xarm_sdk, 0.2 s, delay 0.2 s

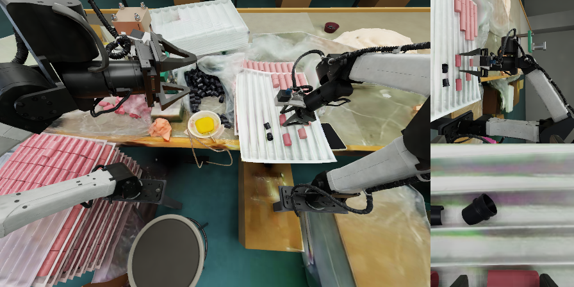R 272 -227 88, 3 51 -86, 100 1 3, 54. L 181 80 340, 43 -86 -28, -2 -32 95, 79. Camera -86 1 555, 46 5 -89, 5 -100 -3
right.set_servo_cartesian([272.3, -227.0, 88.4, 177.8, -30.6, 91.6])
right.set_gripper_position(488)
left.set_servo_cartesian([181.0, 80.3, 340.2, 106.5, -9.0, 24.0])
left.set_gripper_position(715)

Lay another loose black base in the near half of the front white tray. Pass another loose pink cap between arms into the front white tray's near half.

right.set_servo_cartesian([261.4, -231.1, 142.5, 180.6, -29.9, 90.6])
right.set_gripper_position(626)
left.set_servo_cartesian([179.3, 78.3, 332.0, 108.4, -8.2, 22.3])
left.set_gripper_position(725)
